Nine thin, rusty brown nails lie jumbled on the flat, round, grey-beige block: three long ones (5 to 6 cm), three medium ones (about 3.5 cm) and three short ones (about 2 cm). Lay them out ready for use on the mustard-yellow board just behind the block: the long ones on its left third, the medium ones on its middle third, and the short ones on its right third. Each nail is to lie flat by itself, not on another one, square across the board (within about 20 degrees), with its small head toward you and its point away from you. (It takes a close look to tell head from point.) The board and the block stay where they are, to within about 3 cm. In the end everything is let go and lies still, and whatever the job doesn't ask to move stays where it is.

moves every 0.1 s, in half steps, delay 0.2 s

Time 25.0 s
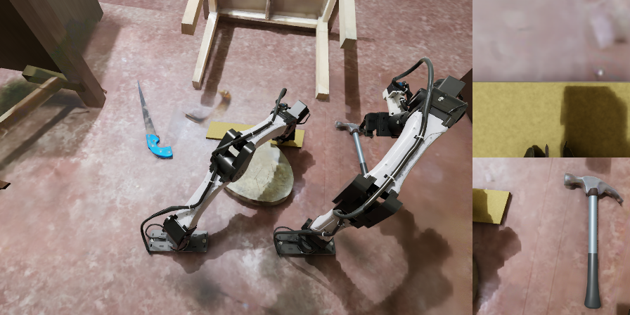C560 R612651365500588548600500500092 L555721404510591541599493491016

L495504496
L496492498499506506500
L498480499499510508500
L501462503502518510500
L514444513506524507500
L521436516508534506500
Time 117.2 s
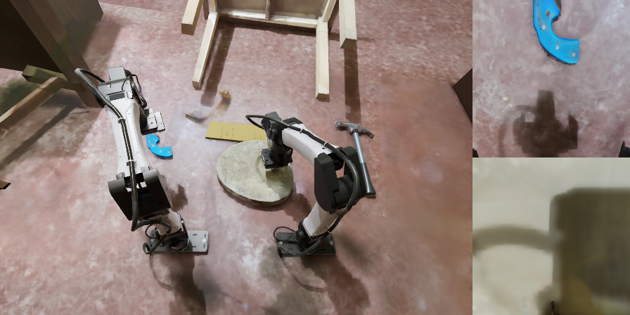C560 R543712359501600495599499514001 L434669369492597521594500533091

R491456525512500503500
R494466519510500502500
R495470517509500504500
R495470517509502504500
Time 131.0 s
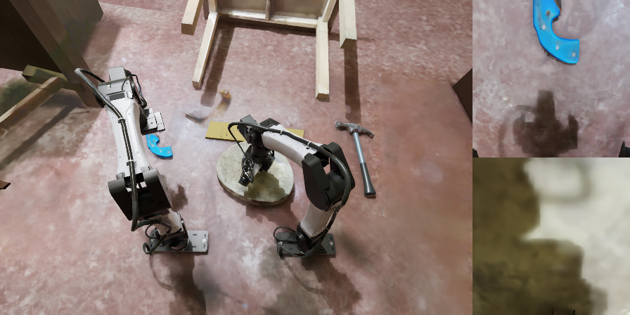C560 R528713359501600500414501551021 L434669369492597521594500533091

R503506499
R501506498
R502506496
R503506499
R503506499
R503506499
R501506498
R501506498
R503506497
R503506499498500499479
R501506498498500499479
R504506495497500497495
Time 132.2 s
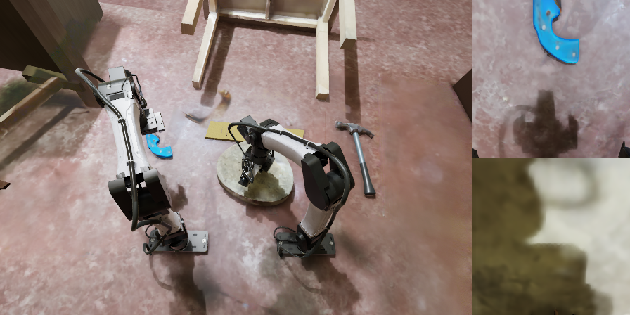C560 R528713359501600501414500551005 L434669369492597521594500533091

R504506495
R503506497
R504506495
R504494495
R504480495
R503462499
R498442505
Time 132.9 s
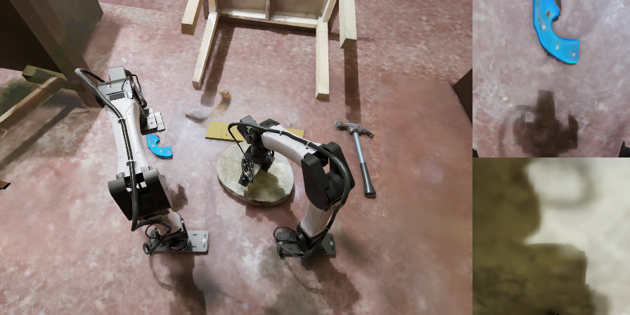C560 R528713358501600499414502551001 L434669369492597521594500533091

R489444519509500504500
R488458523510500507500
R491468516509502504500
R491470516509500504500
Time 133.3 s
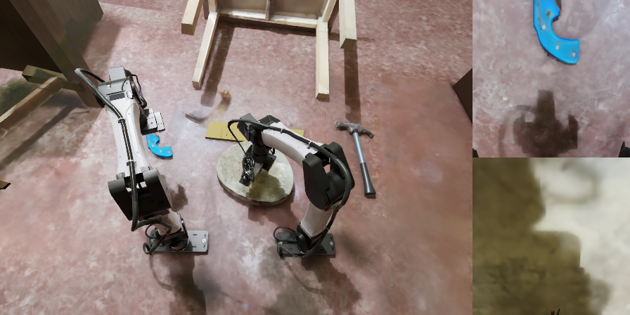C560 R529709357503600496414505551001 L434669369492597521594500533091

R491470516509500504500
R491470516508500506500
R494474513509502504500
R497482507505500502500
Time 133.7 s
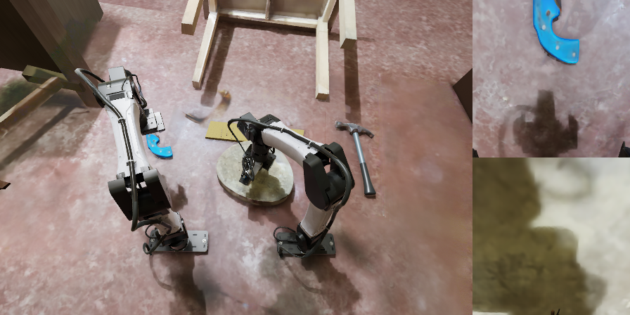C560 R528708358503600497414504551001 L434669369492597521594500533091

R498486504
R498492504
R500496500
hold
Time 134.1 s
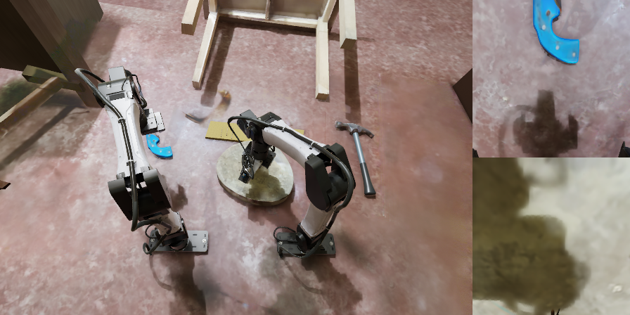C560 R528706359501600499414502551001 L434669369492597521594500533091

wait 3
R509500510500518500500
R516500518500534500500
R525500528500548500500
R533504534500556500499
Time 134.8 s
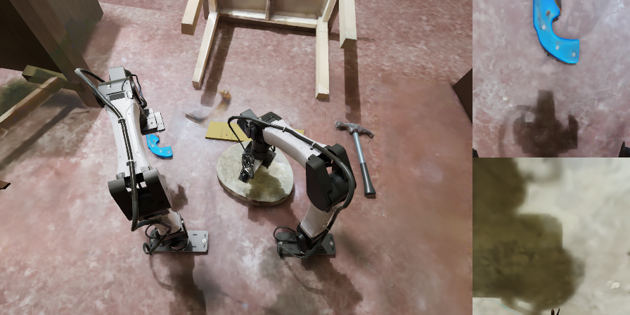C560 R528705360501600500418501557001 L434669369492597521594500533091

R540508539498560499500
R542514543496560498499
R543516545495560498499
R545522542492560499500
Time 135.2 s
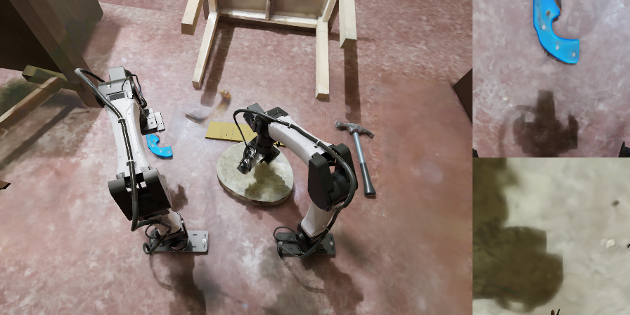C560 R532703365499600503434497575001 L434669369492597521594500533091

R545522542492560499500
R545522542492560499500
R545522542492560499500
R545524542492562499499
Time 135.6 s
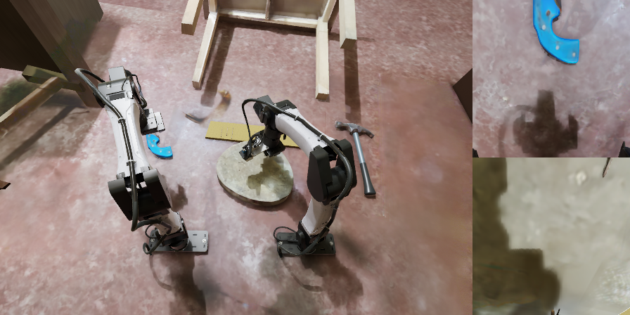C560 R538703372500600503458498591001 L434669369492597521594500533091

R545524542492562499499
R545524542492562499500
R545524542492560499500
R545524542494560499500
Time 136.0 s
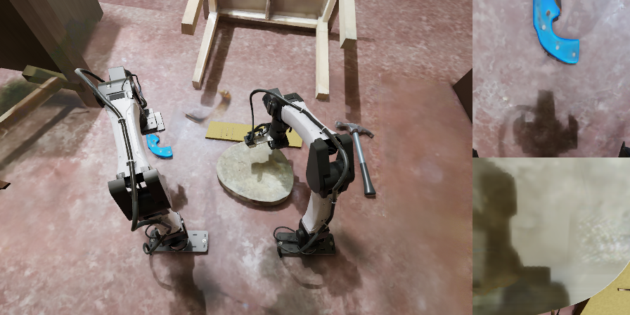C560 R544703379500600502486498599001 L434669369492597521594500533091

R545526542494562499500
R548526541492562499499
R548526541492562499499
R548528541492562499499
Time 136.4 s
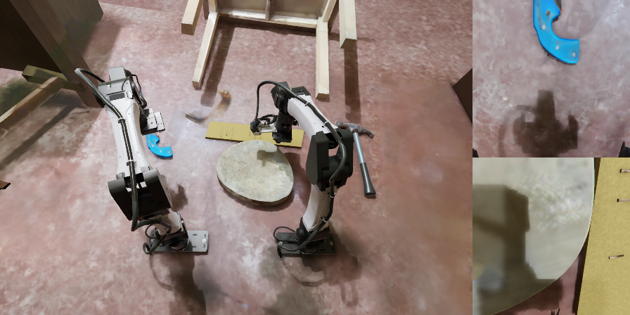C560 R550702386500600502515498599001 L434669369492597521594500533091

R548528541493562501499
R547528543493562501500
R548530541493562501500
R546532540491562500499
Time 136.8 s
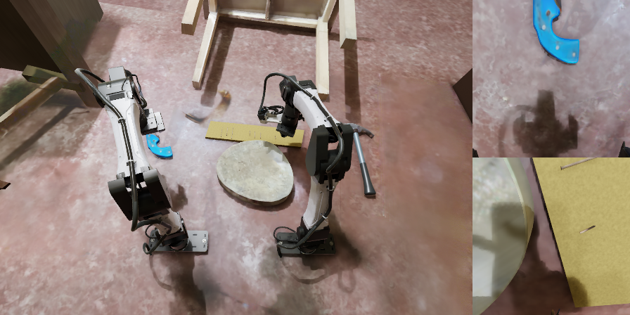C560 R556702393500600502543498590001 L434669369492597521594500533091

R542540534491562500499
R540546533493562501499
R536554527493562501500
R533556523491562500499
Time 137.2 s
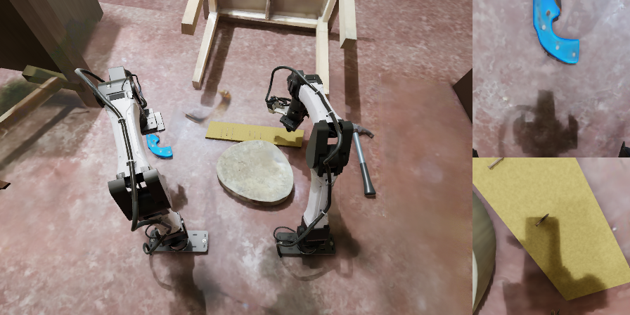C560 R561703399500600501567499574001 L434669369492597521594500533091

R528560517491564500500
R524562515493564501500
R519562511496564500499
R519566506493564501500
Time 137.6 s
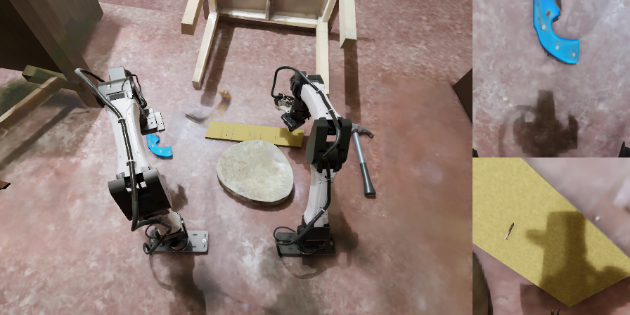C560 R564708402500600500585500553001 L434669369492597521594500533091

R516572494488564501499
R516576489486562502500
R515570487486548502500
R515566487488546501500
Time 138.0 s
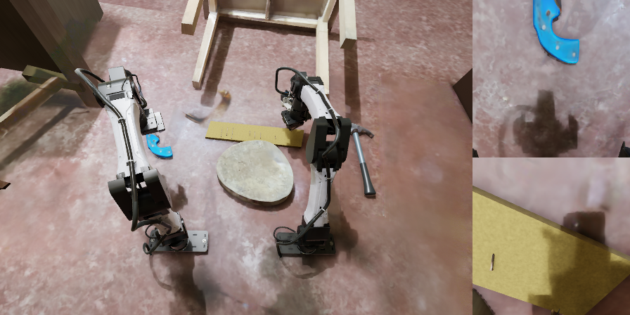C560 R564711405500600502596499527001 L434669369492597521594500533091

R515564487488546501500
R515562485488544501499
R515562487488538501499
R515564485488532501500
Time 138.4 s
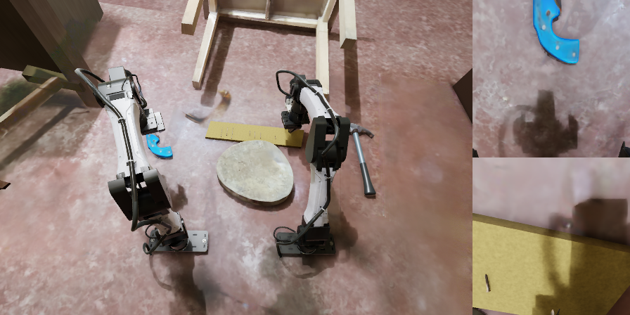C560 R564713405500600502600500507001 L434669369492597521594500533091

R515562485488526501500
R514558484487518501499
R514552484487512501500
R515550485488508501500
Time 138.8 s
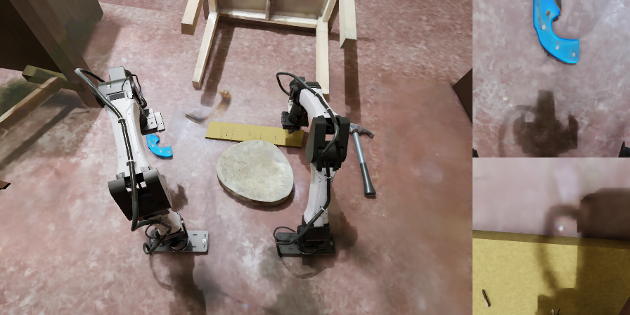C560 R564715405500600502600500495001 L434669369492597521594500533091

R515550487488506501499
R515548487488506501499
R510540487489504500499
R506526492494502499500
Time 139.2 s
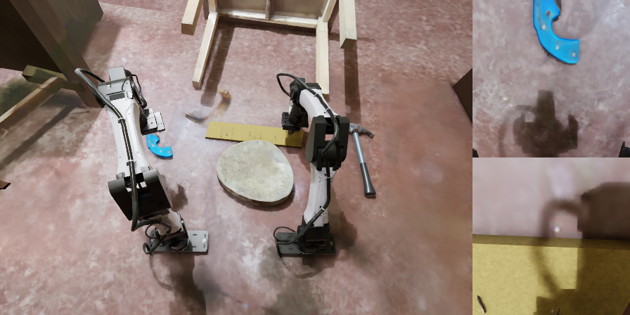C560 R566720404500600499600500493001 L434669369492597521594500533091

R501508498
hold
hold
hold
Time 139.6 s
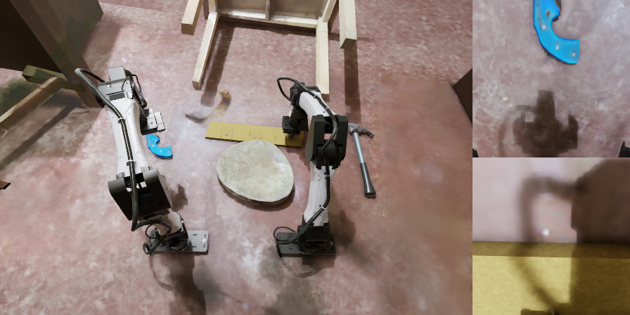C560 R566722403500600497600500492004 L434669369492597521594500533091

R500500500500500500521
R500500500500500500521
R500500500500500500513
hold
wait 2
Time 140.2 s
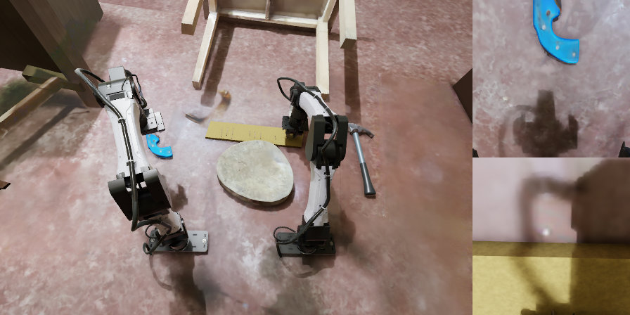C560 R566722403500600497600500492021 L434669369492597521594500533091

R499488502500506500500
R500476504500512500500
R497458503500524500500
R493440506504532502500
R473424497506542501500
R454408484507548499500
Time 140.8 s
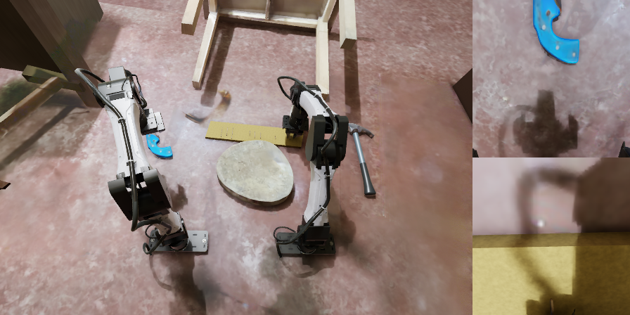C560 R566719402500600495599499483021 L434669369492597521594500533091

R438402477512548499500
R420396478518544499500
R419404471517540501500
R422428455511540500500
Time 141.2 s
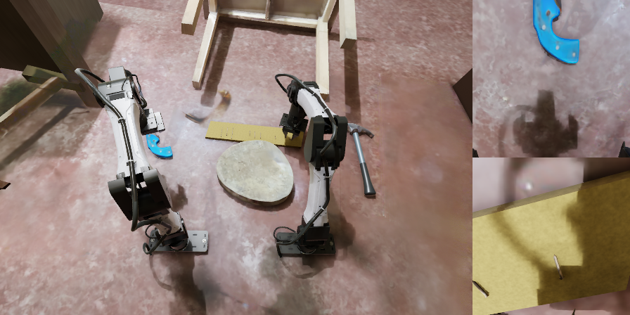C560 R560712399500600494592497461021 L434669369492597521594500533091

R422448448506540501500
R421454446504538502500
R421456446504540500500
R421458446506540501500
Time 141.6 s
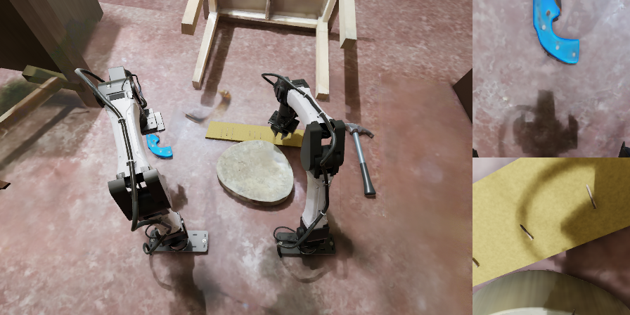C560 R548706392500600495584497445021 L434669369492597521594500533091

R424460445506540501500
R425466443506540501500
R425470443506542501500
R426472445508540501500
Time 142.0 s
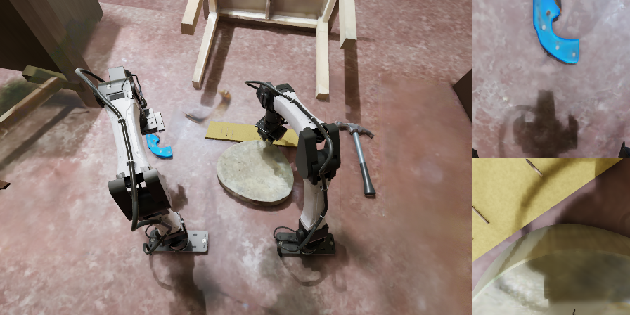C560 R536704383501600494573495431021 L434669369492597521594500533091

R426476450510544502500
R431478454509544504500
R443478462507540503500
R454482466507540503500
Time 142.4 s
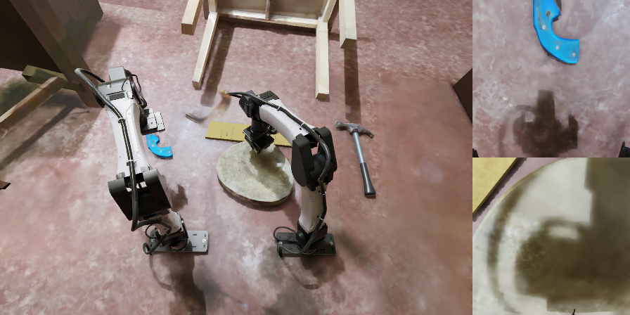C560 R524705375502600494558494419021 L434669369492597521594501533091

R459484473507536503500
R466484474507532503500
R468482477507528503500
R479478484507518503500
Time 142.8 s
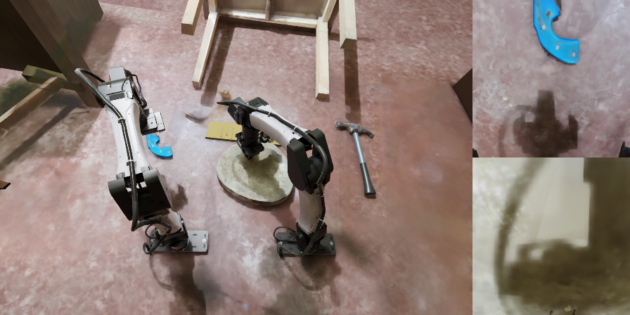C560 R518707371502600494543494410021 L434669369492597521594500533091

R481480487509516504500
R483484490509516504500
R484486486507518503500
R483484488507518503500
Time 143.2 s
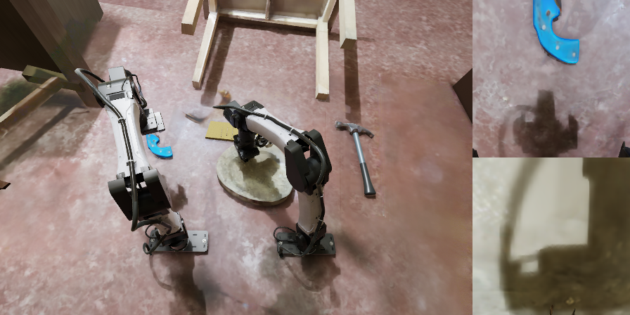C560 R516709369502600495533495406021 L434669369492597521594500533091

R483486488507518503500
R485484489507514503500
R487480490505508502500
R490476493505502502500
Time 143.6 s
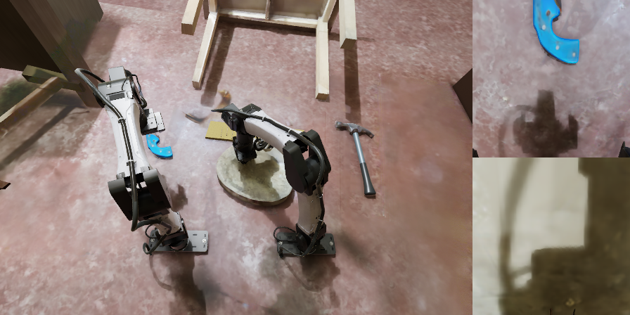C560 R515710368502600495523495403021 L434669369492597521594500533091

R490476493507500503500
R490476493507498503500
R490476493507498503500
R493478497505498502500
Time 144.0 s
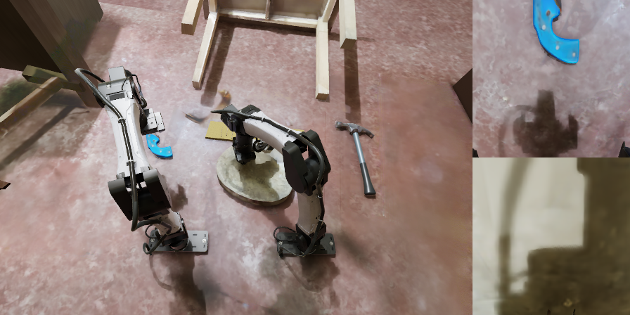C560 R515710368502600495521495402021 L434669369492597521594500533091

R498484499
R500492500
R502496501
hold
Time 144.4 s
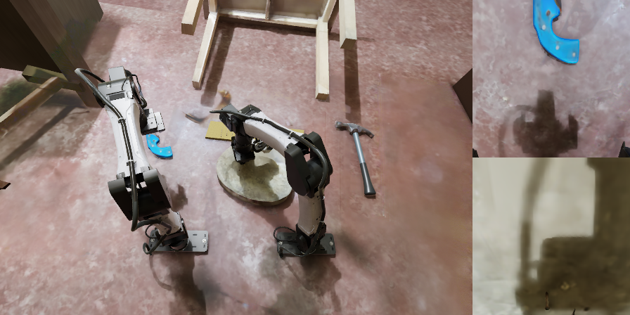C560 R513708367500600498522498402021 L434669369492597521594500533091

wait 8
R497508503502498501500
R496514505502496501500
R497516501
R499522497
R502528496
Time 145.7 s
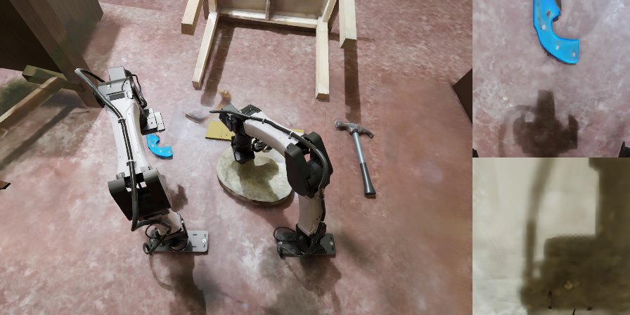C560 R513708368500600499522499402021 L434669369492597521594501533091

R503532493496496498500
R505534489495496498500
R507534490493496495500
R505534489495496496500
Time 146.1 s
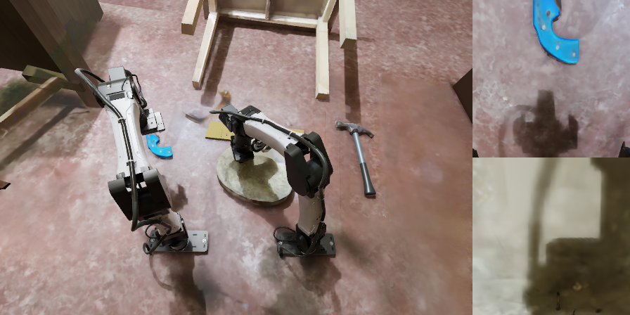C560 R513709369499600501522501402021 L434669369492597521594501533091

R504532491495496496500
R507530488493496495500
R507526490493496495500
R507526490493496495500
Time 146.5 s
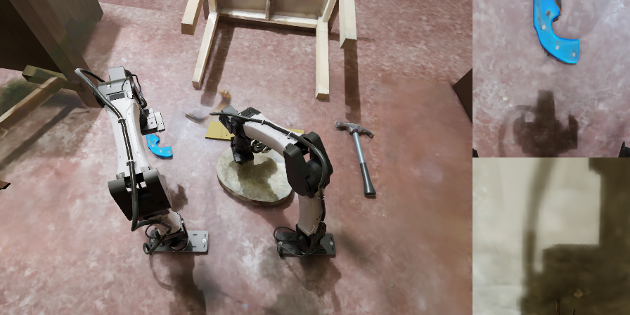C560 R512710369499600501522501402021 L434669369492597521594501533091

R507526490493496497500
R507526490493496497500
R504524491495496498500
R502518495
R502514496
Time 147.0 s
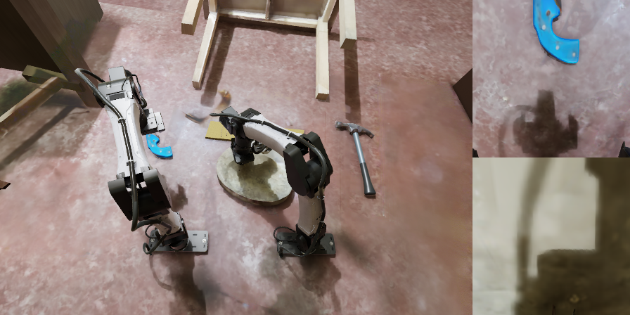C560 R513712368499600500523500403021 L434669369492597521594501533091

R501512498
R501508498
R499504497
R499504497
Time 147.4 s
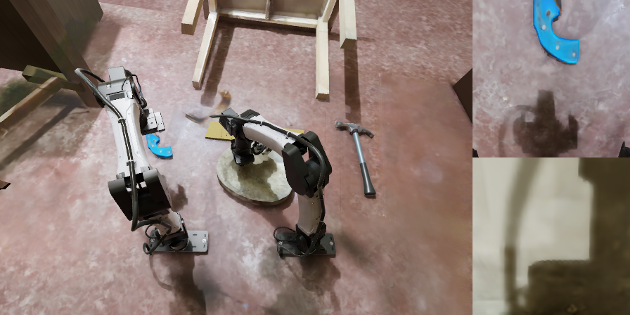C560 R513713368500600499524499403021 L434669369492597521594501533091

R499504497
R501504498
R501504498
R501504498
R499504497
R499504497
R501504498
hold
R501504498498502499479
R501504498498502499479
R503502497498502499495
R503498497
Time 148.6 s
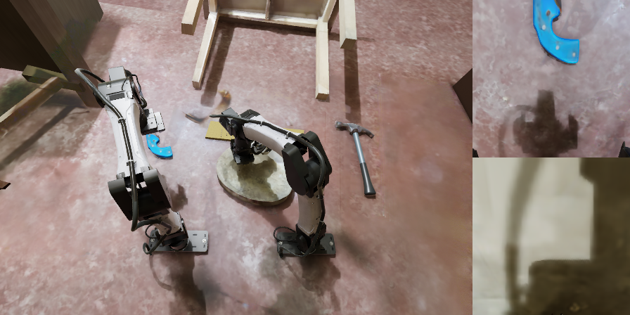C560 R513713368499600499524500403003 L434669369492597521594501533091

R503498497
R503498497
R503486497
R503472497
R502454501
R498434504
R490436517507500503498
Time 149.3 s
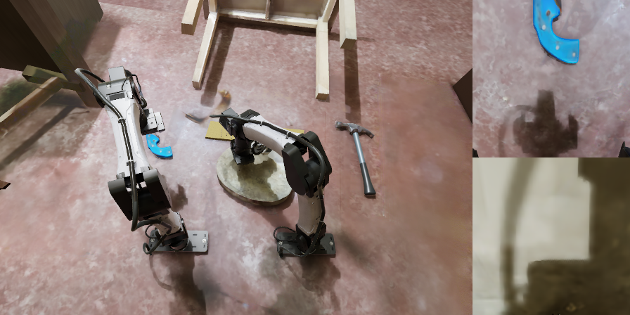C560 R514713366501600496524496403002 L434669369492597521594501533091

R488448521511502505498
R493462516509502504498
R494466515507502503499
R494466515507502503499
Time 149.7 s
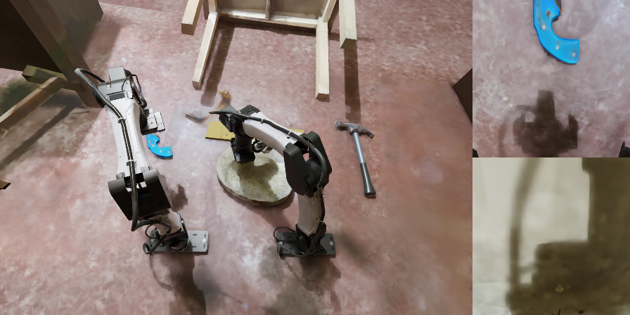C560 R514709366501600495524495403002 L434669369492597521594501533091

R494466515509502504499
R496474514507502503499
R499482506506500501499
R499484506
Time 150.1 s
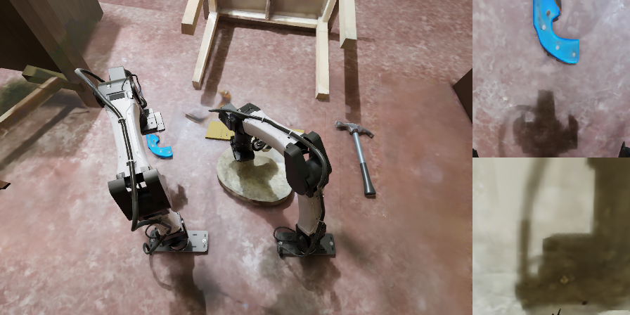C560 R513707367500600497524497403002 L434669369492597521594501533091

R502488505
R503488503
R502490501
R502490501
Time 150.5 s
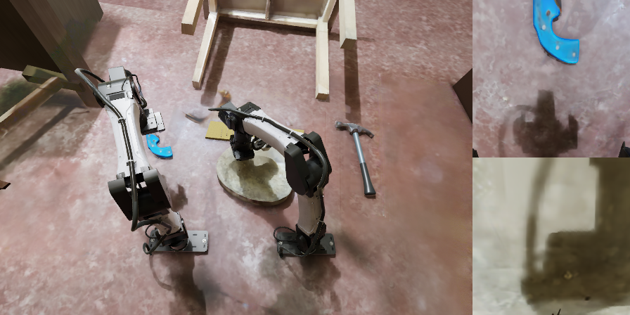C560 R513706368500600497524498403002 L434669369492597521594501533091

R500492500
R500496500
hold
hold
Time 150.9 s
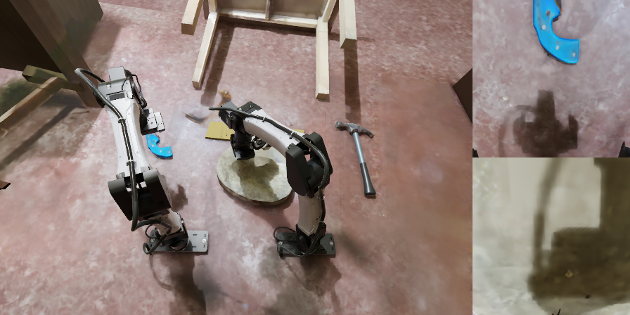C560 R513705368500600499524499403002 L434669369492597521594501533091

hold
R522500519500484500499
R546502535500466500499
R565502551500456500499
R576502562500452500499
R564504554500454500499
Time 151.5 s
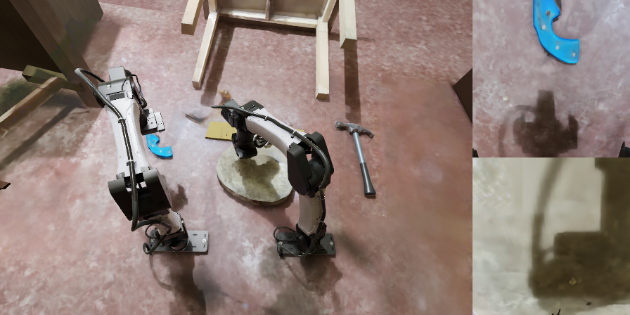C560 R518705372500600499533499406002 L434669369492597521594501533091

R562510552498450499499
R565516551495448498499
R564522548493452497499
R566530549493452497499
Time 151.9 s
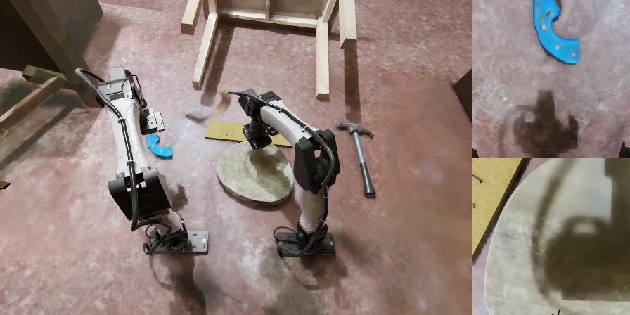C560 R529701382498600503553503415002 L434669369492597521594501533091

R568534550491450496499
R564532548491454496499
R566534549492452499499
R568534550492450499499
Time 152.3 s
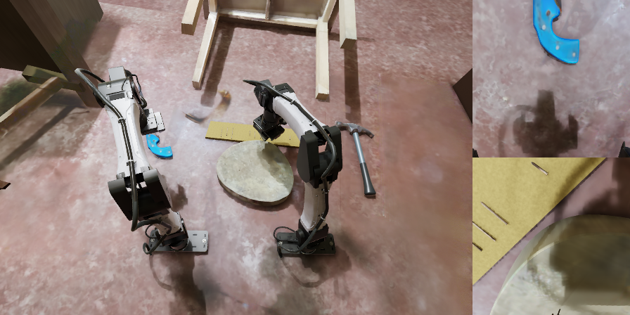C560 R538701389499600502567502426002 L434669369492597521594501533091

R565534546492454499499
R564538548492452499499
R566544549490450498499
R558546543490454498499
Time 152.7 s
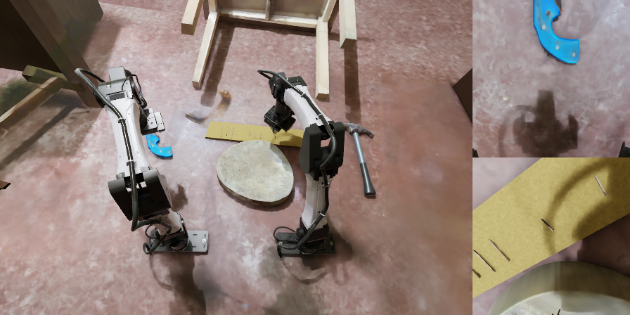C560 R548702397499600502580502441002 L434669369492597521594501533091

R550564535492452499499
R539574526491450500499
R529572517491456500499
R522574514491458500499
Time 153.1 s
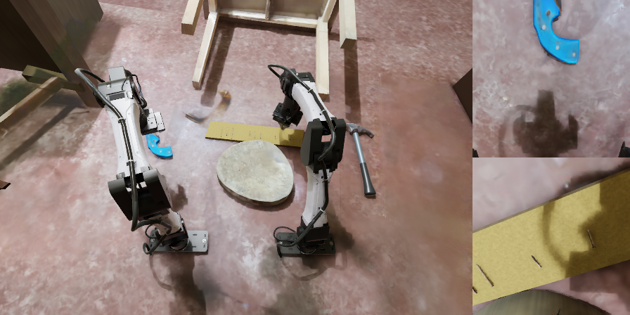C560 R556705403500600501591500459002 L434669369492597521594501533091

R514572508493460501499
R511574500491464500499
R512576492487470501499
R513576486485478500499
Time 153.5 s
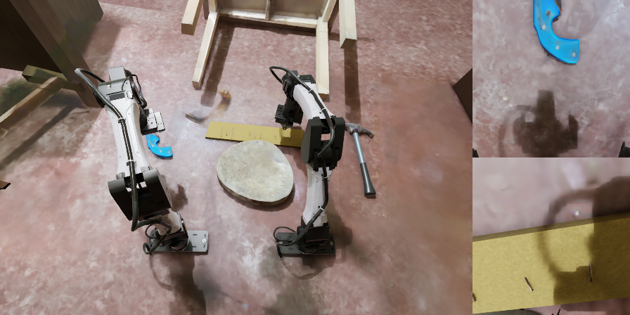C560 R557710406500600503598501479002 L434669369492597521594501533091

R512574488487482501499
R511572485487486501499
R511572485485488500499
R511572485485488500499
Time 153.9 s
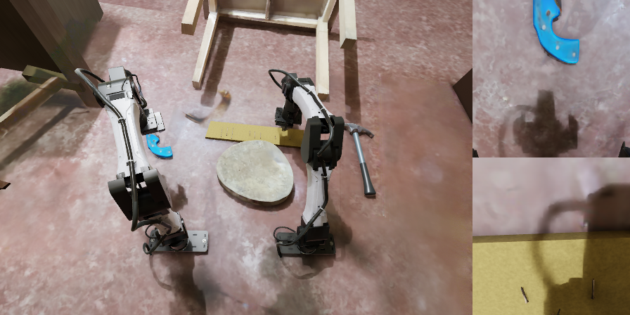C560 R558713407500600503599501488002 L434669369492597521594501533091

R511568485487492501499
R512562483487494501499
R512556483487496501499
R511552485487498501499
